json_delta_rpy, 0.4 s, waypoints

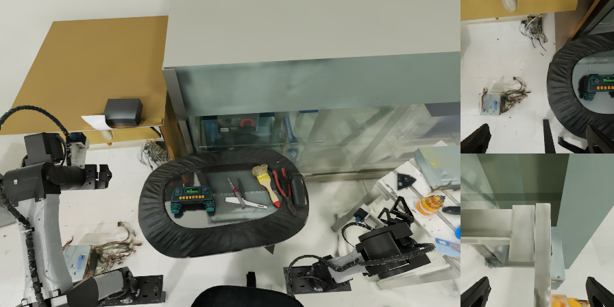R 193 -577 122, 90 -44 -5, 4 -3 100, 93. L 272 350 308, 48 1 -87, -2 -100 -2, 93. Camera -87 -35 978, 52 -1 -85, -6 -100 -2

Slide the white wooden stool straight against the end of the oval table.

{"right": {"position": {"x": 8.3, "y": -38.4, "z": 0.8}, "rotation": {"roll": -0.2, "pitch": -1.5, "yaw": -2.5}, "grip": 0.60}}
